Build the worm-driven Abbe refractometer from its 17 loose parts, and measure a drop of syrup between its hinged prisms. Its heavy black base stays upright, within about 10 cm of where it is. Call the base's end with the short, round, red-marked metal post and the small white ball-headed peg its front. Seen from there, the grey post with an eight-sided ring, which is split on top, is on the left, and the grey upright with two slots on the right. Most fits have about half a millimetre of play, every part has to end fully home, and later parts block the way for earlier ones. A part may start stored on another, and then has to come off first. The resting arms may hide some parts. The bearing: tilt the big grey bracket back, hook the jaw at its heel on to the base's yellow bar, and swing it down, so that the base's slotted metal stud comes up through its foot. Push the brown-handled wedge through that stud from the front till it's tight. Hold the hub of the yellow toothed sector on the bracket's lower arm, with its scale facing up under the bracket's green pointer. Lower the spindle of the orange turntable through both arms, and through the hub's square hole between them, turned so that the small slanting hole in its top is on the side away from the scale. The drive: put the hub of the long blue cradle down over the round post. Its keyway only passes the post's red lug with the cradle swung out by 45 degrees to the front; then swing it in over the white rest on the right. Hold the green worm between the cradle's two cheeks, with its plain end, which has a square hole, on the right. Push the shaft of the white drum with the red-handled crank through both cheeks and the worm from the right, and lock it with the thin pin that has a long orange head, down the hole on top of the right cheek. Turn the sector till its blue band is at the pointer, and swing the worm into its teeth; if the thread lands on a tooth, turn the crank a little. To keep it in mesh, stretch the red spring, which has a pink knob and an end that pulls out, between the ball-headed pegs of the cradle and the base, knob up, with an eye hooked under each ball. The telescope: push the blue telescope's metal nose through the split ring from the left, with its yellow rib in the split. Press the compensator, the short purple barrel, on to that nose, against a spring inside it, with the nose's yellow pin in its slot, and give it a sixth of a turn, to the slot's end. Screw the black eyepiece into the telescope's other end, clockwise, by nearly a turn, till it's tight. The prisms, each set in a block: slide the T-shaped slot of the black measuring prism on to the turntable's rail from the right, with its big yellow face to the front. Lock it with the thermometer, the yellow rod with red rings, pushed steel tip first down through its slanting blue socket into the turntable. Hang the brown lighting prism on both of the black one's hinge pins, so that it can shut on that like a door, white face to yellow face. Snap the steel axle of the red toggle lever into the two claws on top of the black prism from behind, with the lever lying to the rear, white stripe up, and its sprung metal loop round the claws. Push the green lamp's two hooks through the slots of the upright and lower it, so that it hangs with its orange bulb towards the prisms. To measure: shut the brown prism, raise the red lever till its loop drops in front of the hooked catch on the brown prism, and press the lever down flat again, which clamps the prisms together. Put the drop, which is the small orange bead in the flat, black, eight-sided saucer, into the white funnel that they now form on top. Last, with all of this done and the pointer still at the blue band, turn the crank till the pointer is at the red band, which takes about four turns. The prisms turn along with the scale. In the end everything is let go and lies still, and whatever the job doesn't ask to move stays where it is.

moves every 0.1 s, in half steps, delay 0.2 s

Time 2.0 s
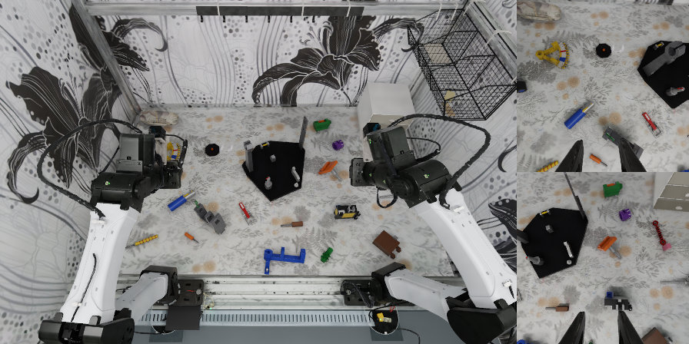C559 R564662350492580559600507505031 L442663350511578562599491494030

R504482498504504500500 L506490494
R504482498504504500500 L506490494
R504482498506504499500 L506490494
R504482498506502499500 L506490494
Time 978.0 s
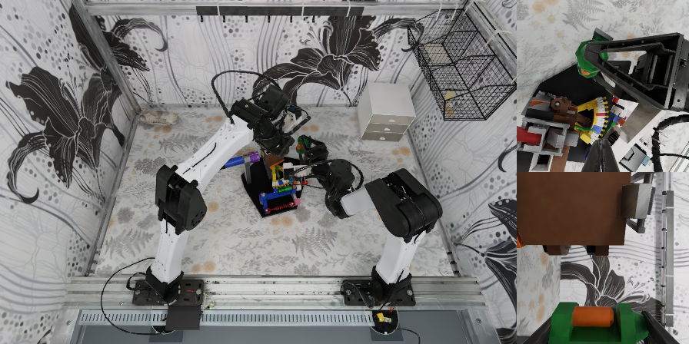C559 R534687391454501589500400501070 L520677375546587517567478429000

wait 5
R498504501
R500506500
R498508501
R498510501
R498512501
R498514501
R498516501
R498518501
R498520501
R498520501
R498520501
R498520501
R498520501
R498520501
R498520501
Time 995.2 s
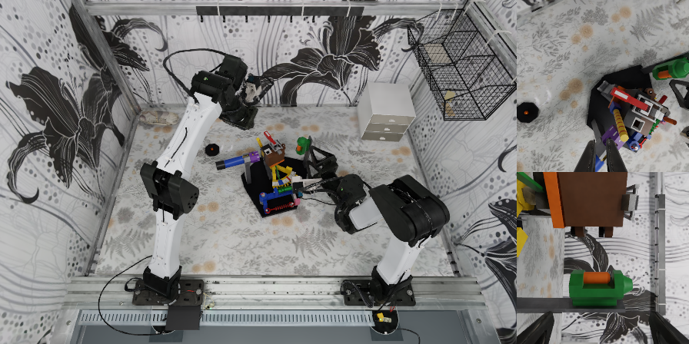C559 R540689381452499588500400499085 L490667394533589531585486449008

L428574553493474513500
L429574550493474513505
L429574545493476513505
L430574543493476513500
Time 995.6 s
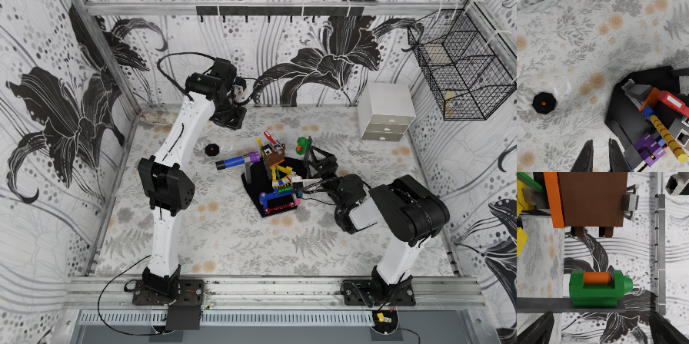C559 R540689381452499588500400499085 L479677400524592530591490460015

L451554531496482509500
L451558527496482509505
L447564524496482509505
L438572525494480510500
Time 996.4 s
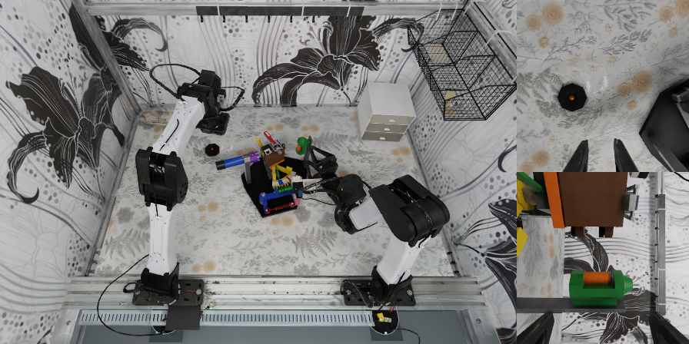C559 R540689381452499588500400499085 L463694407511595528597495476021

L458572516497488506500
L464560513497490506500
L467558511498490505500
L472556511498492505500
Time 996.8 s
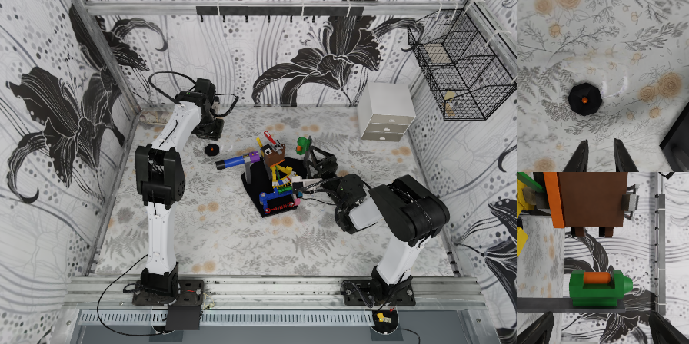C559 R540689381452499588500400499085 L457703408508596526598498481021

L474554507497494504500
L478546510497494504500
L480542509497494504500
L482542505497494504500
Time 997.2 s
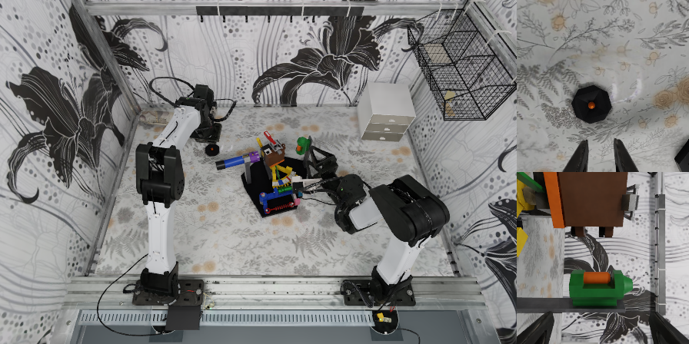C559 R540689381452499588500400499085 L455709409506596526598498482021

L484540500497496504500
L484540500497496504500
L483538502497496504500
L484534504497496504500
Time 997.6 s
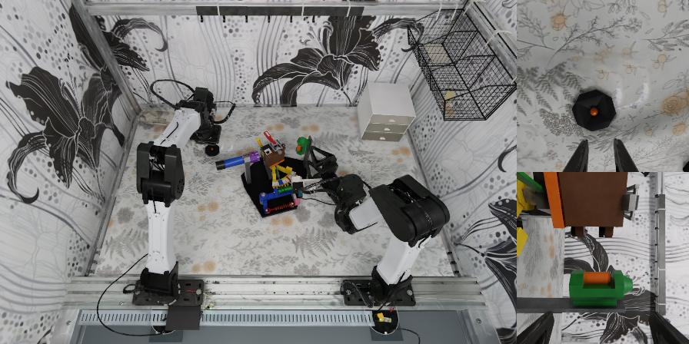C559 R540689381452499588500400499085 L455712409506596526598498483021

L483530502497496504500
L483528498495496503500
L484526495495496503500
L485524497495496503500
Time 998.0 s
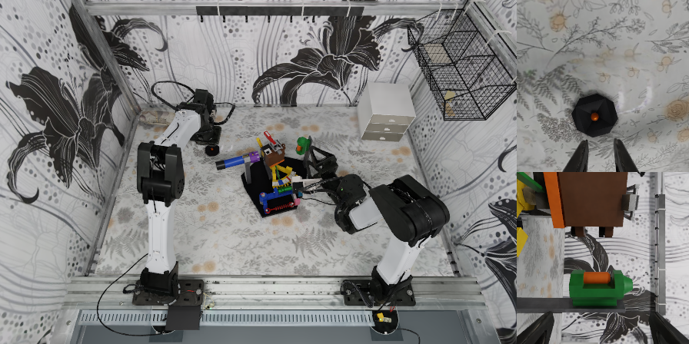C559 R540689381452499588500400499085 L454714410506596528598498483021

L486524496495496503500
L488524495495496503500
L488524495495496503500
L488524495495496503500
L487524493495496503500
L487524493493496504500
L488520495495496503500
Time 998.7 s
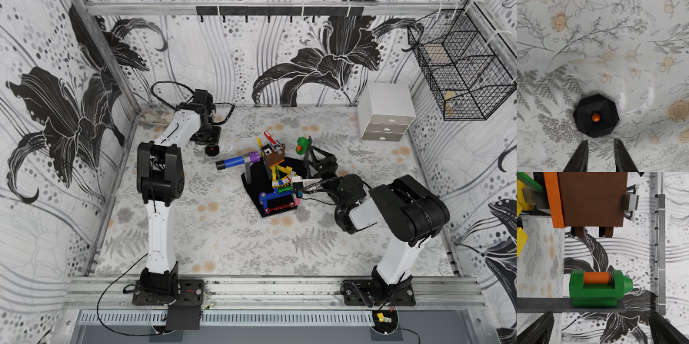C559 R540689381452499588500400499085 L454714411506596528599498483021

L489516497495498503500
L489510497
L489510497
L489508497
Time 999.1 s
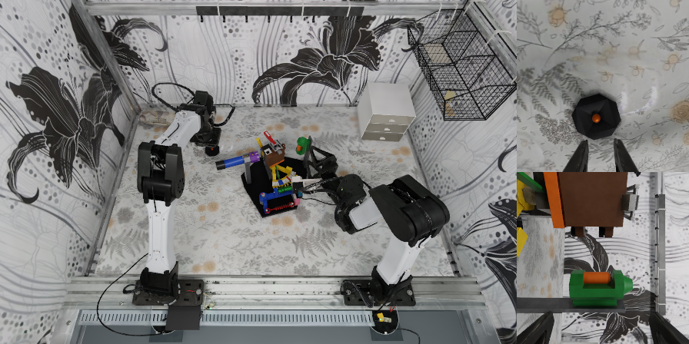C559 R540689381452499588500400499085 L453716410506596526599499483021

L489508497
L489508497
L491508496
L492508498
L492508498
L494506497
L495504498
L495504498
L493502499
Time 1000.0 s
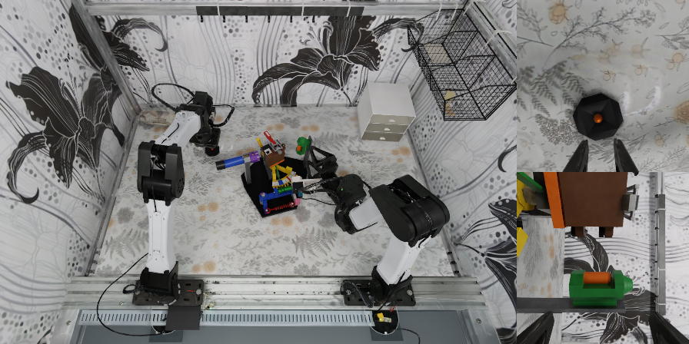C559 R540689381452499588500400499085 L453716410505597526599499484021

L495504498
L495502498
L493502499
L493502499
L495502498
L495502498
L495504498
L495504498
L495504498
L495504498
L495502498
L495502498
L496502500
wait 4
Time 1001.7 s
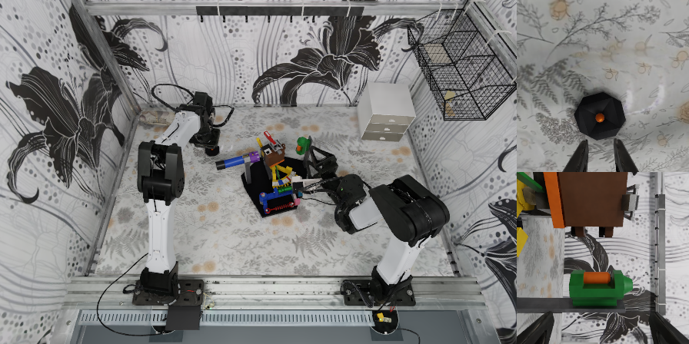C559 R540689381452499588500400499085 L453717410505597525599499484021

L499496503
hold
hold
hold
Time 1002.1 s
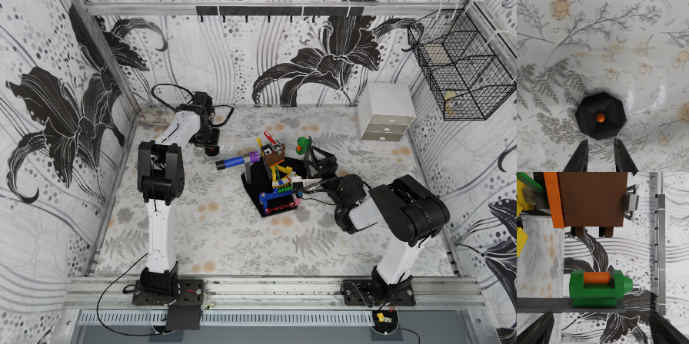C559 R540689381452499588500400499085 L453717410505597525599499484021

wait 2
L499514503
L498526505
L499532507
L500532509
L501528506
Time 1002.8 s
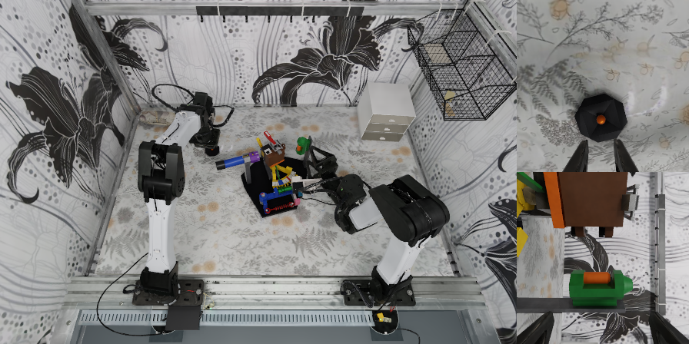C559 R540689381452499588500400499085 L453719410505597525599499484021

L501526506
L500524504
L502526504
L501526502
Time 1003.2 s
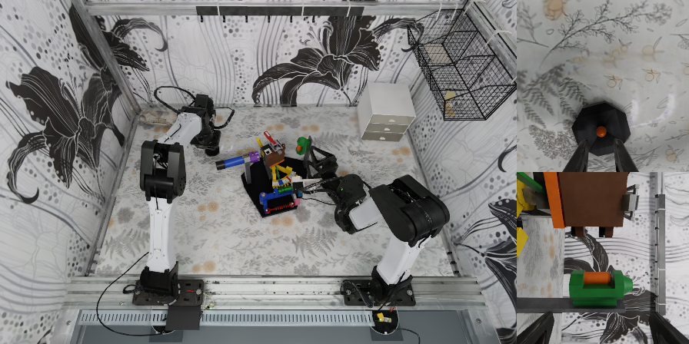C559 R540689381452499588500400499085 L453722412505597525599499484021

L501524502
L502520499
L501514497
L501512497
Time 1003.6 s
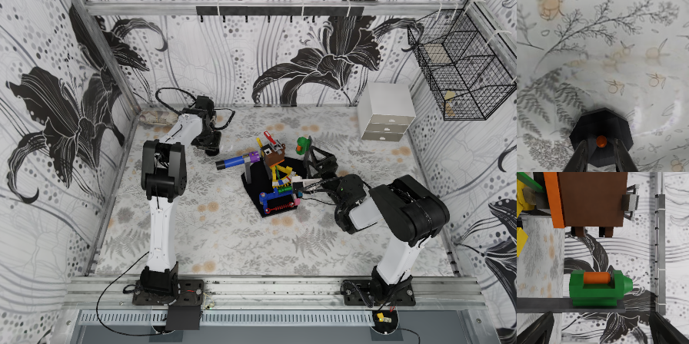C559 R540689381452499588500400499085 L453724412505597525599499484021

L500512496
L500512496
L500512496
L502512495
L502512495
L502512495
L502512495
L500512496
L502510495
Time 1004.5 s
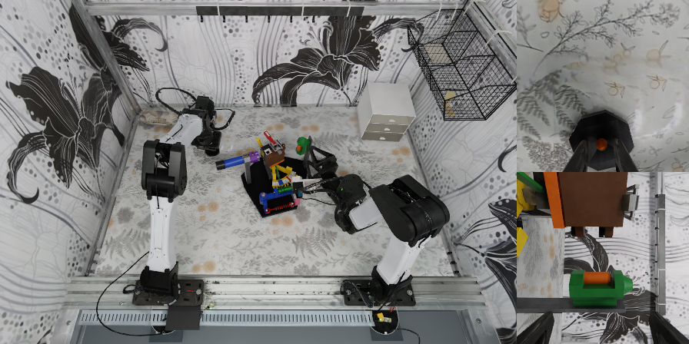C559 R540689381452499588500400499085 L453724413505597526599499484021

L501506497
L501504497
L501504497
L501504497
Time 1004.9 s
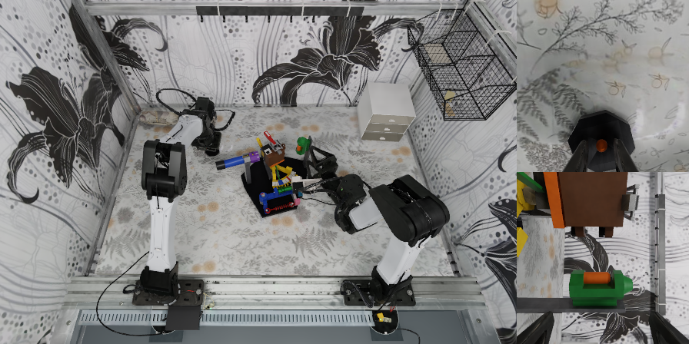C559 R540689381452499588500400499085 L453725412505597525599499484021

L501504497
L501504497
L501504497
L501504497
hold
L501502497
L501502497
L501502497
L501502497
L501502497
L501502497
L501502497
L501502497
L501502497
L501502497
hold
hold
hold
L501502497
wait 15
L499502498500500500478
L499502498500500500478
L502500499500500500492
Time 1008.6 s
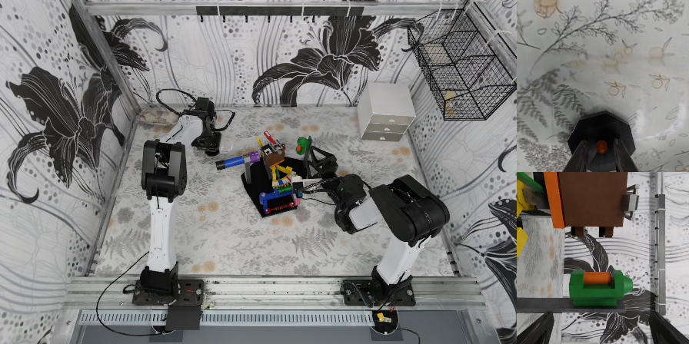C559 R540689381452499588500400499085 L452725413504596526599500484008

L502500499500500500492
L502500499500500500492
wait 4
R511500492488498495500 L500468500
R521500484475496491500 L500438500
R522514481453490485495 L518396499503506496492
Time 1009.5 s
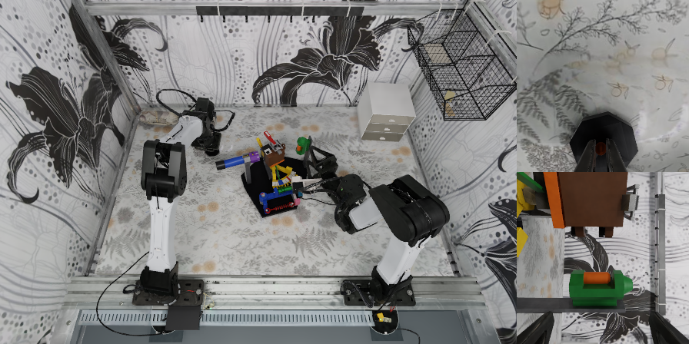C559 R540690381452500588499400500085 L452725413504596526599500484008

R519538481435486481495 L536356508511512494492
R513576466415482478477 L562334509519522489492
R510600447401480477480 L584324500525530487492
R515606419398480480470 L602324486527540483492
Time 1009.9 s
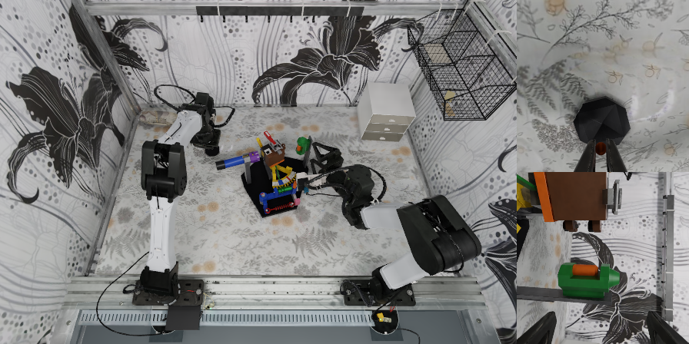C559 R542685380449518584494402517071 L454716412504597523599500483008

R519598401401482486479 L608326480531544481492
R516594396410484490480 L606332474534548479492
R513586398419486494490 L607338471536550478492
R503574421439488497495 L608342464539552476492
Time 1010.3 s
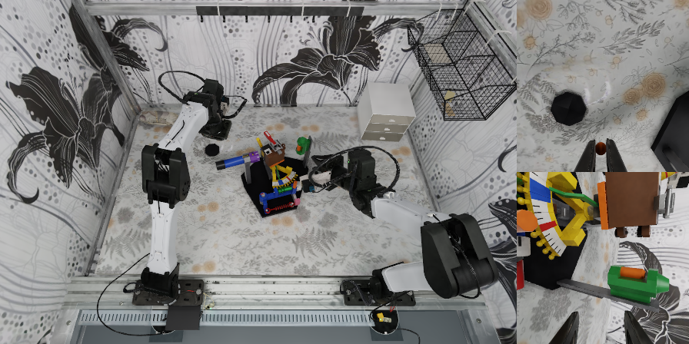C559 R544696372446554565484418554037 L469698407515595528594495465008

R496562447457492501500 L609350454538554475492
R493550470471494502500 L611360444538556475492
R491540484481496503500 L613362443542556473492
R494520489489498504500 L610376438544556472492
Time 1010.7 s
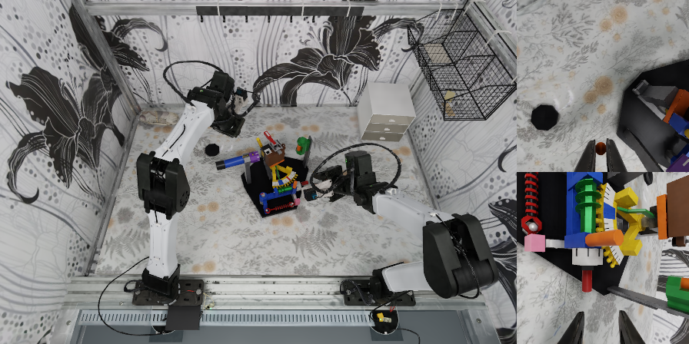C559 R544706364446568549479433571032 L484683399531589532582492443008

R495508491493498504500 L604386436546556471492
R496500493496498505500 L592414443546552471492
R496500493496498505500 L582436451544548472492
R496500493496498505500 L565462469538538475492
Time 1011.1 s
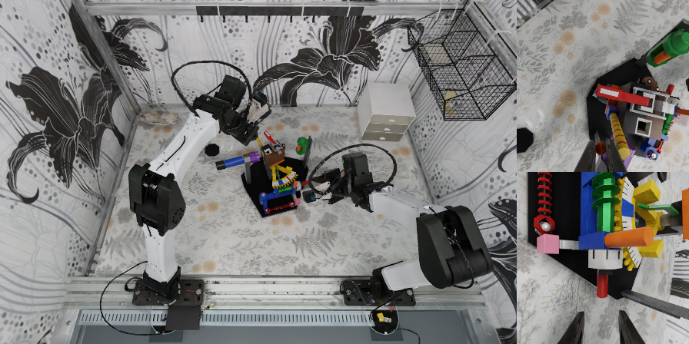C559 R544709364446570547479435573032 L498676387546583532565492425008

R495500491496498505500 L568480465529534478492
R495500491496498505500 L565490465519532481492
R496500493496500505500 L563496461513530482492
R496500493496500505500 L561496458508528485492
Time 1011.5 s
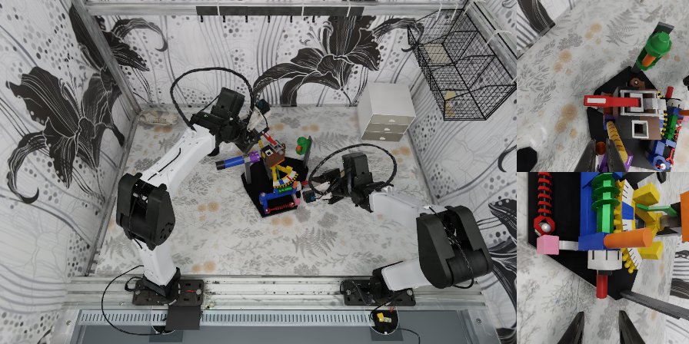C559 R544708364446570546479435573032 L498678388551575542562502421008

R497500495 L561500453501528486492
R496500493 L560496451498528488492
R498502492 L558494448496528489492
R498502492 L557490446494528489492
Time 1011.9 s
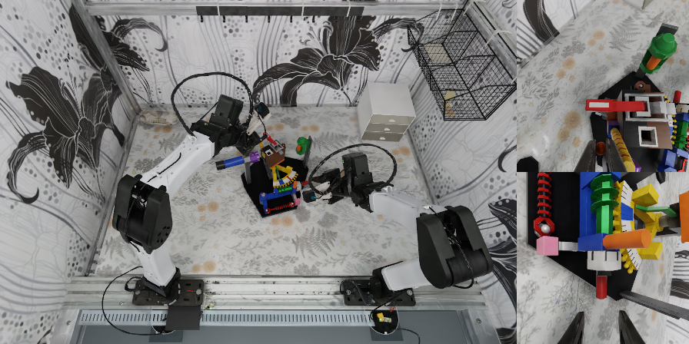C559 R544708364446570546479435573032 L499679389553571546561505421008

R498502492 L557490446493528490492
R498502492 L556488444493528490492
R498502492 L556488444493528490492
R499502494 L556488444493528490492
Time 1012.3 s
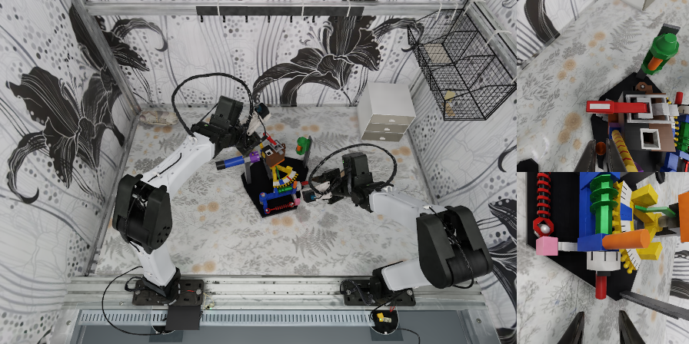C559 R544708364445570546479435573032 L499680389553571546561505421008

R499502494 L556488444493528490492
R499502494 L556488444493528490492
R499502494 L556488444493528490492
R499502494 L556488444493528490492
R499502494 L556488444493528490492
R502502495 L556488444493528490492
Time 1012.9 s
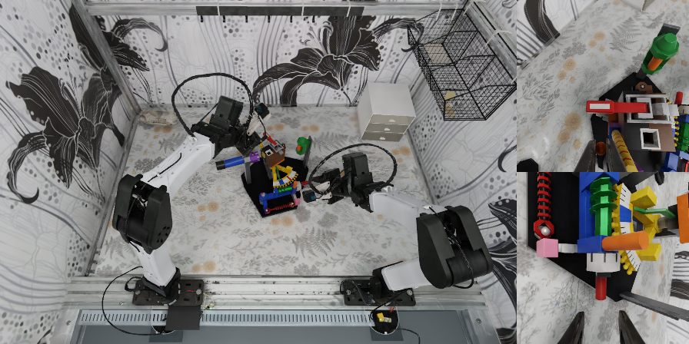C559 R543708364445569546480435574032 L499680389553571546561505421008

R500500500500500500500 L500500500500500500492
hold
L504500495
L512492493
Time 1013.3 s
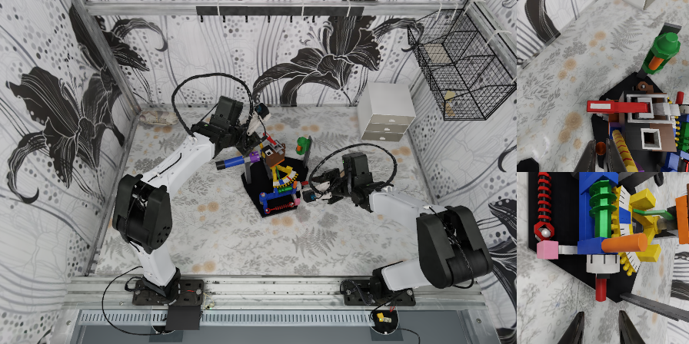C559 R543708364444569546480435574032 L498681389552572546562506422008

L510492497
L504496498500502500492
L500500500500500500492
hold
hold
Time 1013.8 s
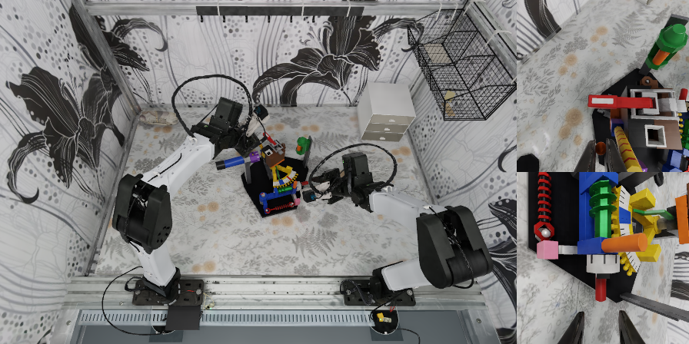C559 R543708364444569546480435574032 L497682389551573546563506422008

L505492502
L505490502
L505490502
L505490502
L506490503
L505490502
L505490502
L505490502
L505490502
L505490502
L505490502
L505490502
L517488493502506495492
L528484485502512495492
L533482477501516493492
L541480471500518491492
L539480472500518491492
L545478466500520491492
L551476463499524489492
L553474460499526489492
L553474460499524489492
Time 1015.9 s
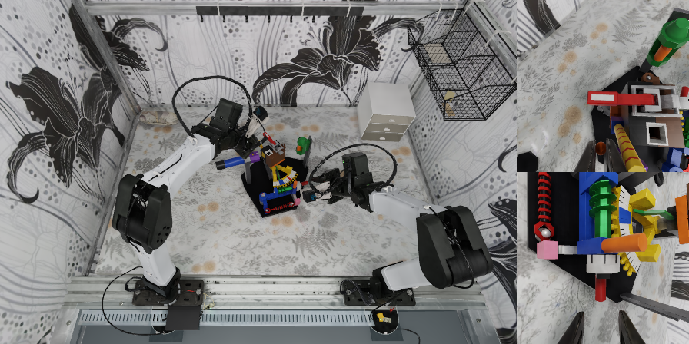C559 R543708364444569546480435574032 L497683388551573546563505422008

L556476456498526488492
L558476452498528488492
L564474449497530486492
L566472446497532486492
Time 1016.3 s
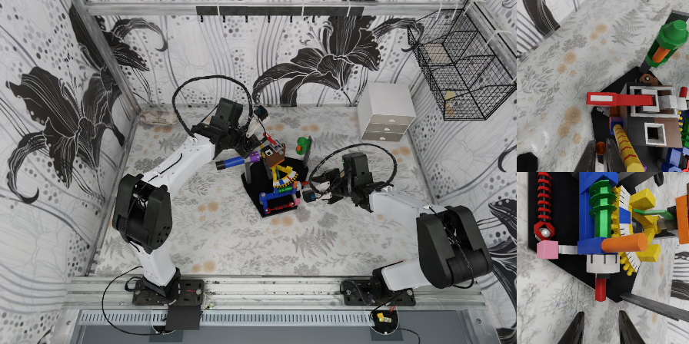C559 R543708364444569546480435574032 L497682388551573546562505422008

L564474447497532486492
L564474447495532487492
L564474447497532486492
L564474447497530486492
L565476449497530486492
L565476449497530486492
L565476449497530486492
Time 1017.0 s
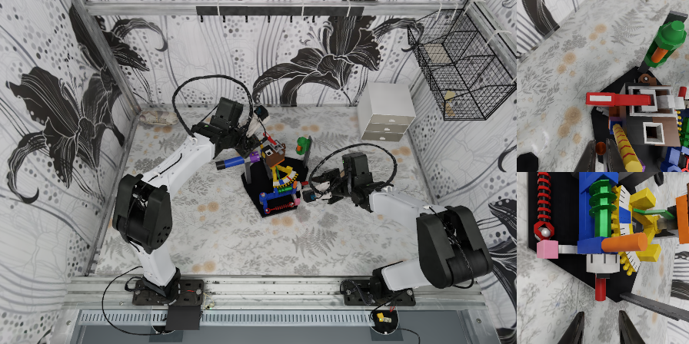C559 R543708364444569546480435574032 L497682388551573545562505422008

L565476449497530486492
L565476449497530486492
L565476449497530486492
L563476448497530486492
L564476447497530486492
L565476449497530486492
L500500500500500500492
hold
L505500497
L507498496
L505498497
L502500499
L500500500500500500492
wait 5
L494488510
L484476520
L486456521501504497492
L489438517503506496492
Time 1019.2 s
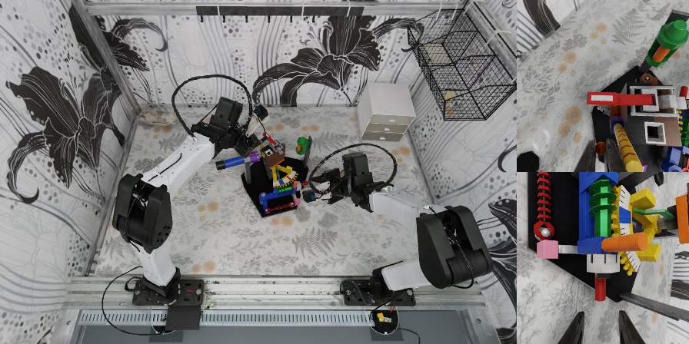C559 R543708364444569546480435574032 L497682389550574544562504422008

L501430506504508495492
L511430494503510494492
L523450479502512495492
L531466469502512495492
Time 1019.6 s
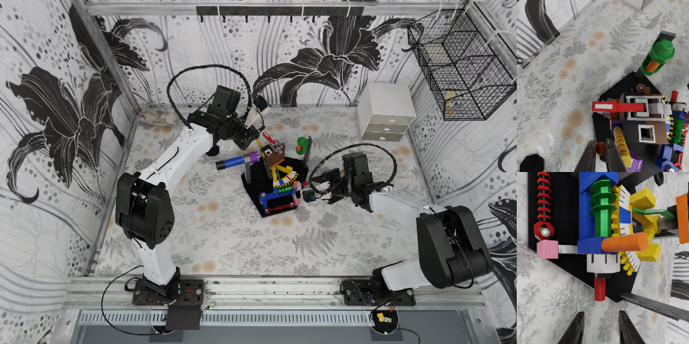C559 R543708364444569546480435574032 L498672390554573542559502420008

L535484463502510495492
L540486460503508494492
L522484474506504494492
L513486486511498494492
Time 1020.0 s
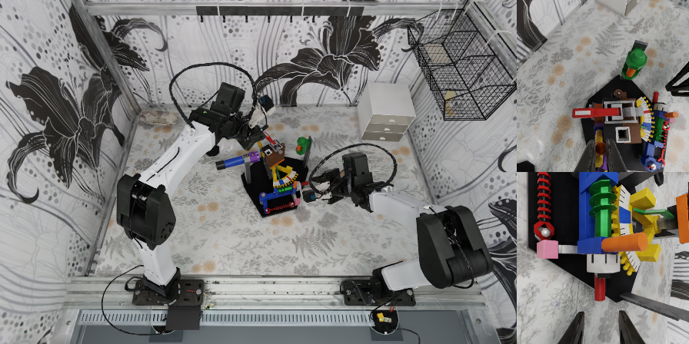C559 R543708364444569546480435574032 L504673384558574535554498416008

L509482495514496492492
L508484498515496494492
L507482505515496494492
L501480511518494495492
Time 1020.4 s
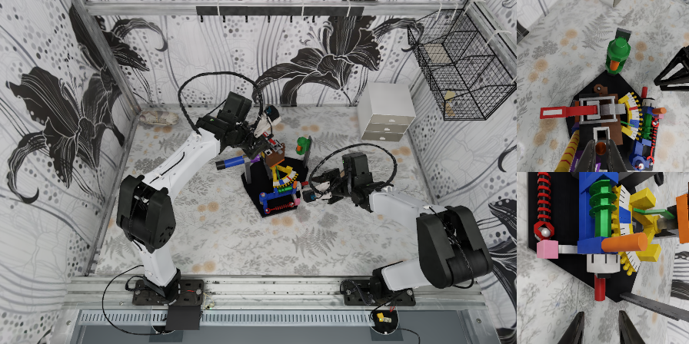C559 R543708364444569546480435574032 L506677379558575532552495415008

L496480514518494495492
L496480514516494496492
L497476515518494495492
L497478515518494495492
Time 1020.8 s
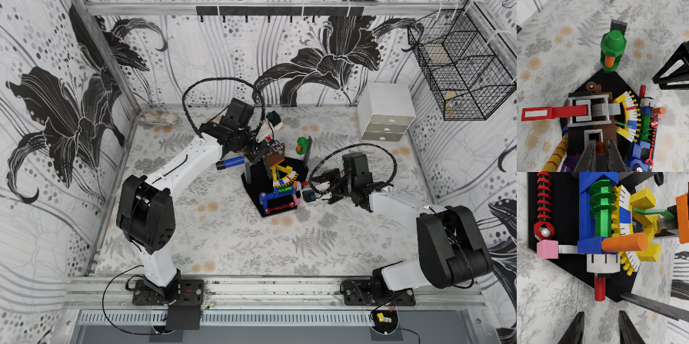C559 R543708364444569546480435574032 L507681379559575531552495415008

L494480515516494496492
L495472516516494496492
L496464518516494496492
L495464516516494496492
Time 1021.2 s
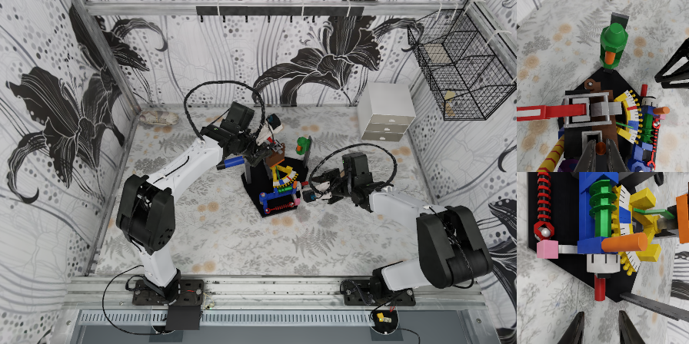C559 R543708364444569546480435574032 L507683379559574532552495415008

L494464515516494496492
L494464515516494496492
L494466515514494497492
L493466513514494497492
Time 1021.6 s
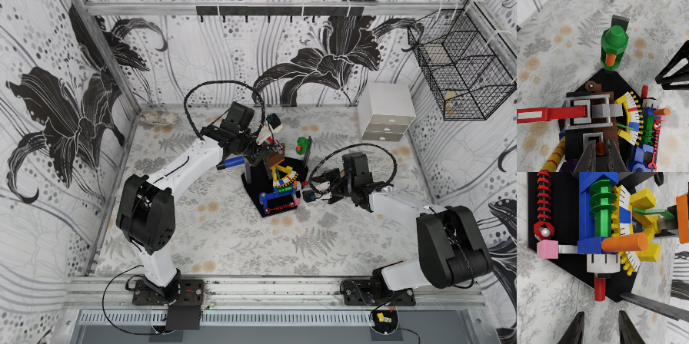C559 R543708364444569546480435574032 L507683379560574532552495415008

L493466513514494497492
L493466513514494497492
L493466513514494497492
L493466513514494497492
L493470513512494498492
L494480510509496500492
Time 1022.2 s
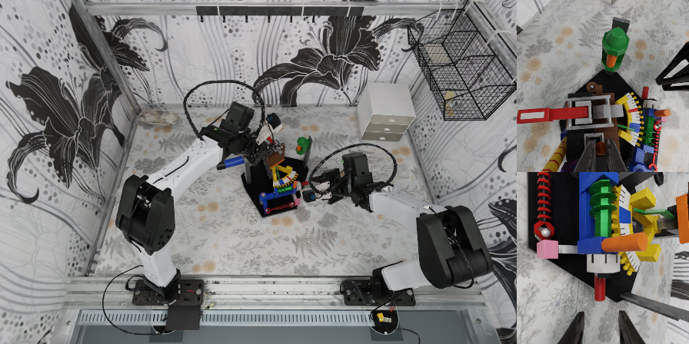C559 R543708364444569546480435574032 L507681379560573534553497415008

L497494506
L496500505
L497502504
L497502504
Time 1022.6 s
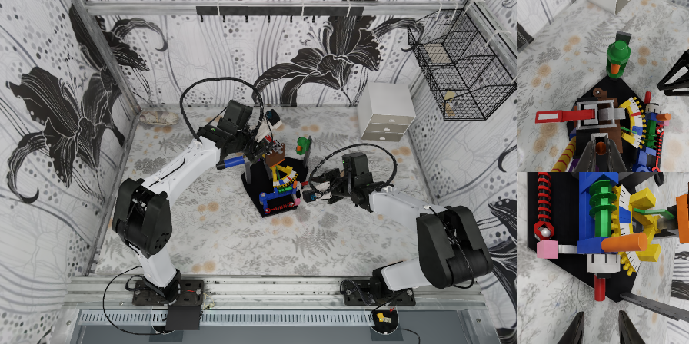C559 R543708364444569546480435574032 L507678380560571538554499416008

L497500504
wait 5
L499506503502498499492
L501512502502496499492
L501518502502494499492
L501518502502492499492
L503514501504492498492
L505510502504494498492
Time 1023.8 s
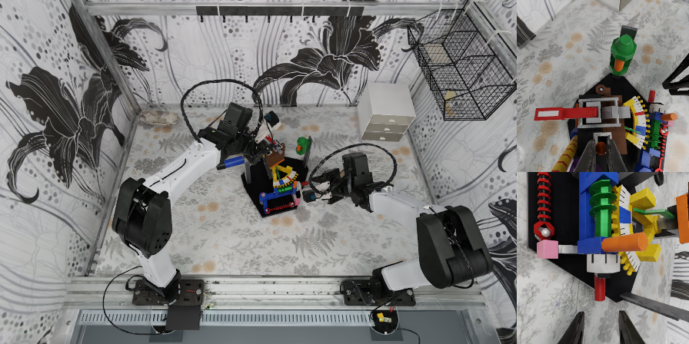C559 R543708364444569546480435574032 L506681381558571539556500417008

L504504503504496498492
L504498503
hold
hold
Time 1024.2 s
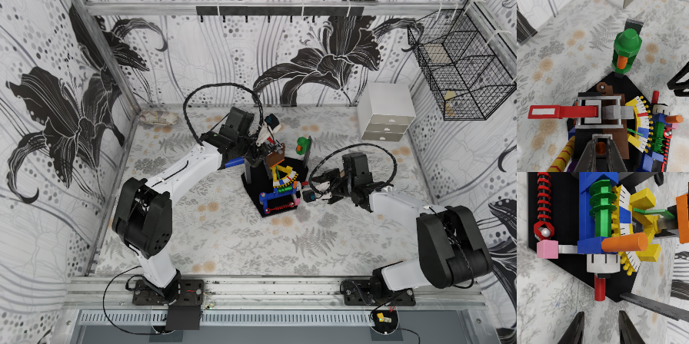C559 R543708364444569546480435574032 L507683381557571541558501419008

hold
L503500496
hold
hold
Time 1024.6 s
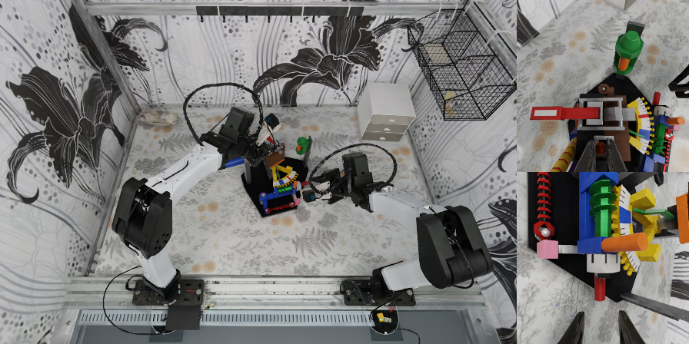C559 R543708364444569546480435574032 L507683381557571542558501419008

hold
hold
hold
hold
hold
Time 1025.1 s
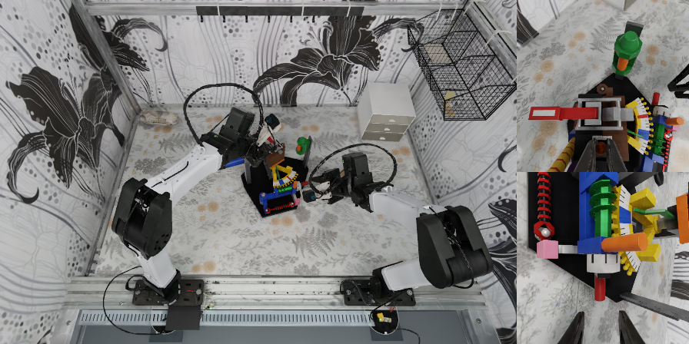C559 R543708364444569546480435574032 L507683381557570542558501419008

hold
L500500500500500500514
L500500500500500500508
L500500500500500500505
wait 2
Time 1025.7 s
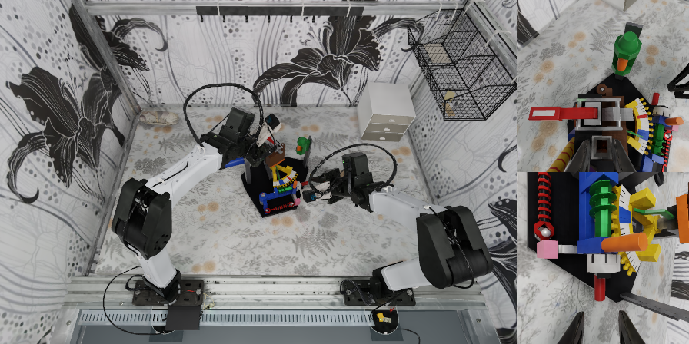C559 R543708364444569546480435574032 L507683381557570542558501419016

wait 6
L498486501
L496470502
L496454500
L496438502
L496450502
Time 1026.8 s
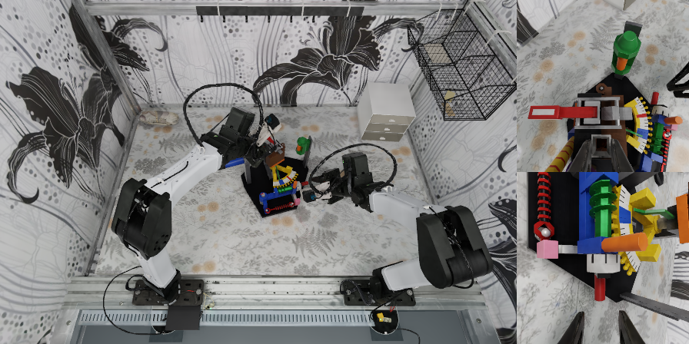C559 R543708364444569546480435574032 L507681381557571542558501419016

L496470500
L495492498
L497498499
L498496501
